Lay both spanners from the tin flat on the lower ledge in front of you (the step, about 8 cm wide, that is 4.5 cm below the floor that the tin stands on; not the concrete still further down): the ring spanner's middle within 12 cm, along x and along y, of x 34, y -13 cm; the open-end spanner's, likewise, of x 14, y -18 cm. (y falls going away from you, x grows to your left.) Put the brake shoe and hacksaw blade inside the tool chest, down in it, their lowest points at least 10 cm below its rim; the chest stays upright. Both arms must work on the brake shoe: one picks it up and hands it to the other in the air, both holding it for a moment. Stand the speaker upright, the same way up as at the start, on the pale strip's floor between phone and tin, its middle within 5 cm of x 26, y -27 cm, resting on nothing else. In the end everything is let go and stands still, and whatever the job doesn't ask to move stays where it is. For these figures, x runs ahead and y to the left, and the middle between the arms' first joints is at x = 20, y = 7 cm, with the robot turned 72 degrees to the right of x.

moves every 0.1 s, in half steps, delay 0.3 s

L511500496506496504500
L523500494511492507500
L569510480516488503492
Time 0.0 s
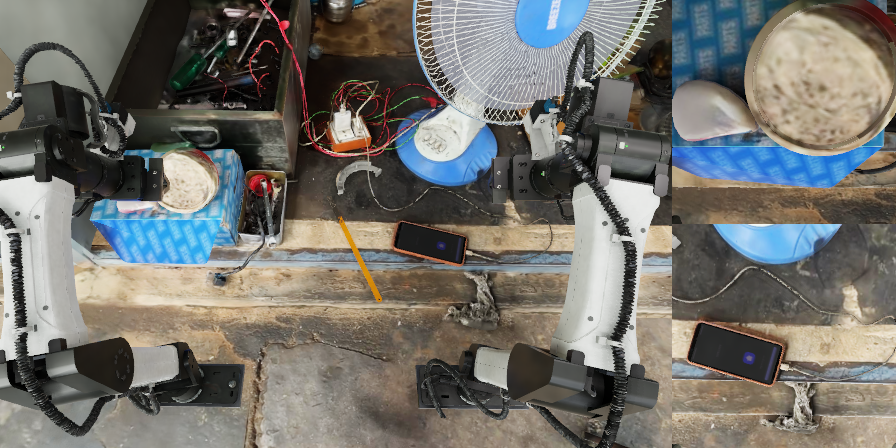C562 R571645344499589547600501501094 L409646346500589546600500500094

L603508469523484499492
L631510462525478493488
L633510463526470489492
L636532470518464492489
L634552477513458494493
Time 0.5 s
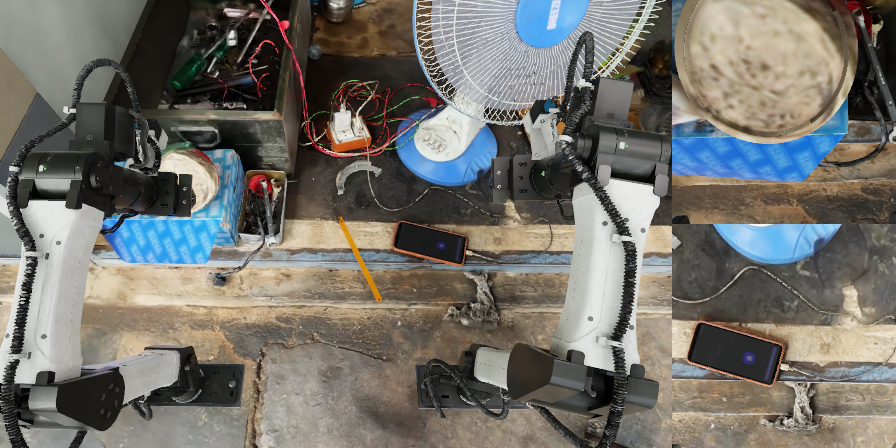C562 R571645344499589547600501501094 L424652341500588547600502497085

L634552477514456493489
L635548479520454489492
L640530477527456480489
L647516477531458473493
L648522475529462473490
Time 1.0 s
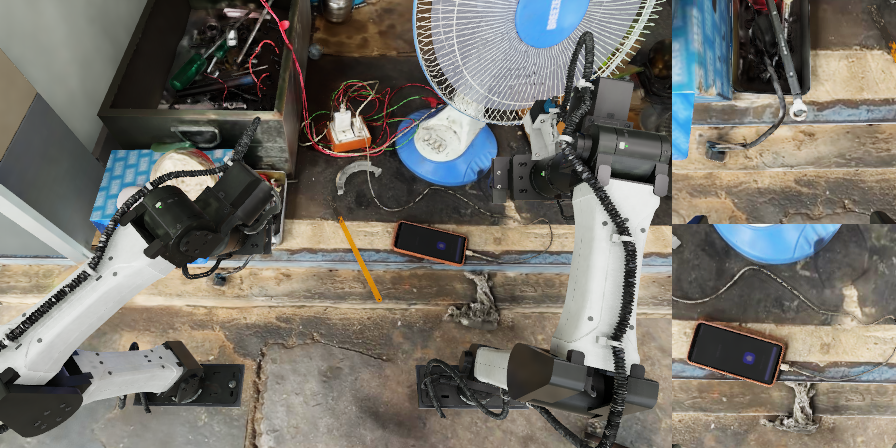C562 R571645344499589547600501501094 L457661330499587549600501500069

L650528476526464472493
L645538472523468475490
L640546469521470480493
L622550467520472491490
L607554466519476500493
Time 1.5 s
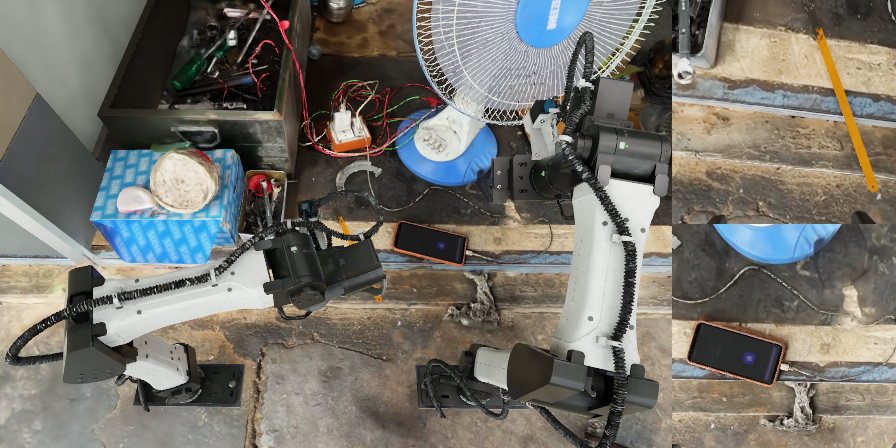C562 R571645344499589547600501501094 L489672321498582557599494513053

L600558476516478490492
L593560487516482484495
L551566512511484488500
L526574531508488493500
L507562532505492496500
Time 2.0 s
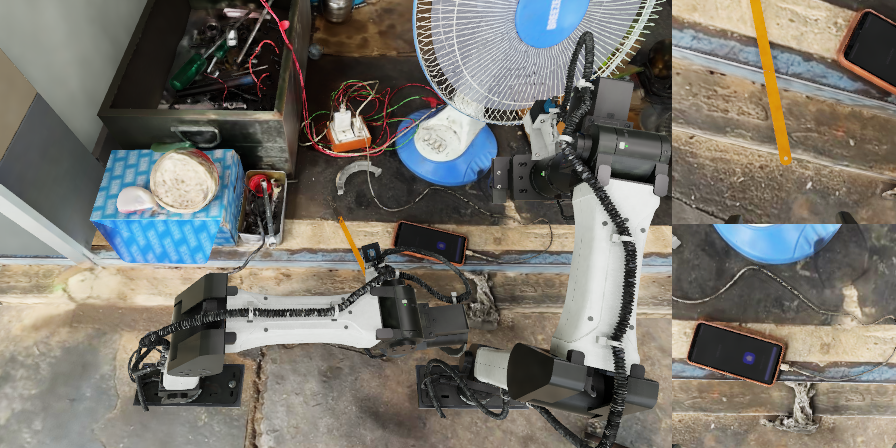C562 R571645344499589547600501501094 L516687312496579561596486523040

L496556527503496501500
L486538515503496508500
L480524503500498513500
L478518499501500515500
L478518499501500515500
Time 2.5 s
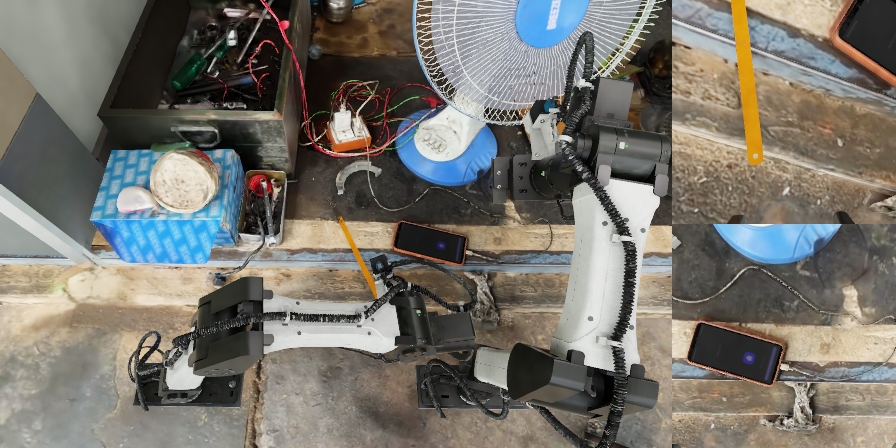C562 R571645344499589547600501501094 L521698314499578562594480527039

L478518499501500515500
L477518501501498515500
L477518501501498515500
L477518501501500515500
L479518501501500515500
L479518501501500515500
L479518501501500515500
L479518501501498515500
L479518501501500515500
L479516501501500515500
L479516501501500515500
L479528505498498511500
L477542512495498510500
L472558531496492518500
L471564552500488523500
L471572563498486526500
L475572562498486526500
L481556551499490522500
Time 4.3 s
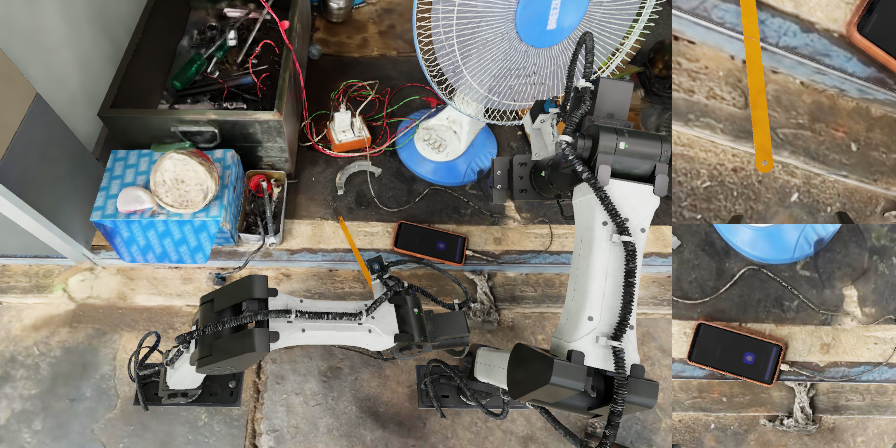C562 R571645344499589547600501501094 L519703316495579561594483530039

L486546539500492517500
L486540526500496517500
L486536520499496515500
L488530515501498515500
L487522511500500513500
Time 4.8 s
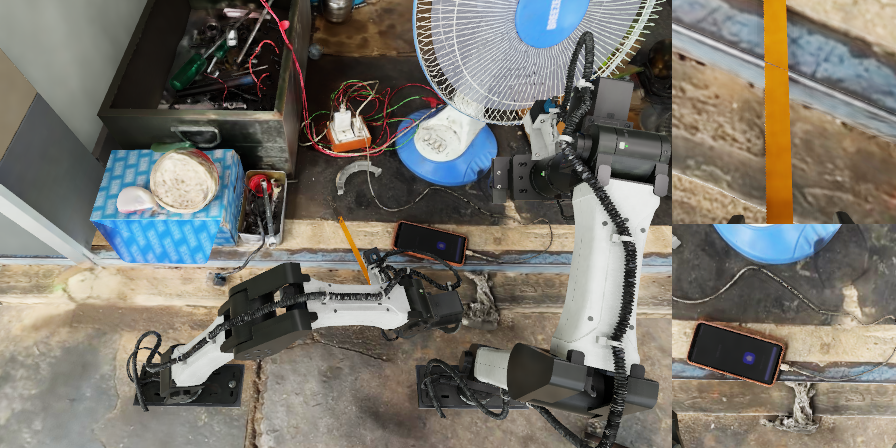C562 R571645344499589547600501501094 L515716325481579558592494538039

L488510508501500510500
L490500508501500508500
L490500508501500508500
L488500508501500508500
L488500508501500508492
